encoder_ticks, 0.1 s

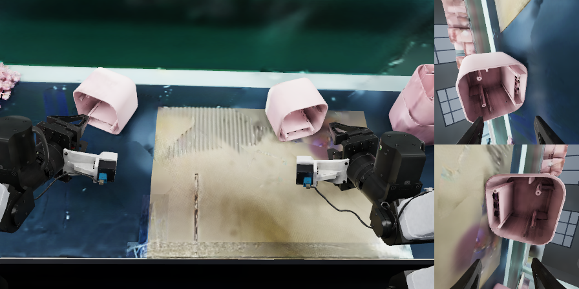R joints 4 86 9 51 -10 -95, 328 -257 61, 87 23 -43, 42 12 90, 58. L joints -8 92 13 52 13 97, 339 225 57, 83 -34 -44, -40 18 -90, 57. Camera -111 8 733, 53 -5 -84, -1 -100 5
2096,3027,2149,2632,1936,962,58,1956,3090,2196,2636,2190,3150,57

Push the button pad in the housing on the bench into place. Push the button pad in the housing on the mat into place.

2003,3039,2173,2600,1831,906,59,1956,3090,2196,2636,2190,3150,59
